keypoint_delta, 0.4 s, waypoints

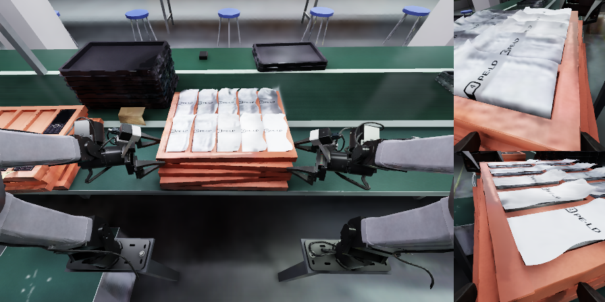R 196 456 330, -91 25 34, 34 -4 94, 90. L -214 447 346, 92 24 31, 30 7 -95, 84. Camera 561, -1 79 61, 100 1 0

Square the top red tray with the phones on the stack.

R486500500498478471481485486 L510507494503481477512494490
